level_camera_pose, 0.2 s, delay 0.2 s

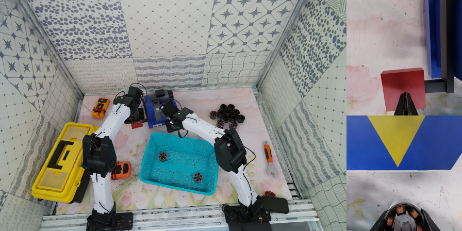R -1 912 545, -7 90 42, 96 -6 27, 42. L -209 881 562, -6 96 29, 98 1 19, 2. Camera 995, -1 83 56, 100 1 0
R500728386493590542596494527042 L448720391494596529598501519002

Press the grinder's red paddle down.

R498726388491589545596496527031
